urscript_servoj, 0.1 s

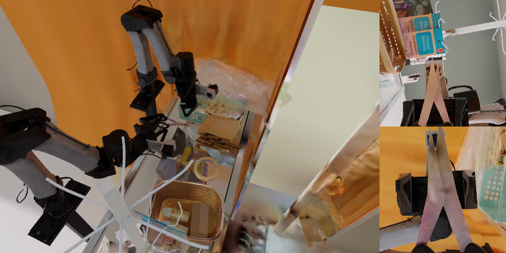R joints 43 91 26 65 -30 81, 234 28 191, 28 96 -1, 13 -4 -99, 70. L joints -7 86 21 74 65 -89, 280 118 213, 29 -96 6, -18 1 98, 81. Camera 519 -435 820, -24 60 -77, 93 37 0
servoj([0.7582, 1.5871, 0.4480, 1.1295, -0.5260, 1.4219]) # right
rq_move(65) # right
servoj([-0.1301, 1.5057, 0.3629, 1.2955, 1.1413, -1.5452]) # left
rq_move(36) # left

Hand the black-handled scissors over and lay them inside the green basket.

servoj([0.7633, 1.5805, 0.4447, 1.1669, -0.5210, 1.4258]) # right
rq_move(175) # right
servoj([-0.2433, 1.5425, 0.3947, 1.2791, 1.0062, -1.4746]) # left
rq_move(34) # left
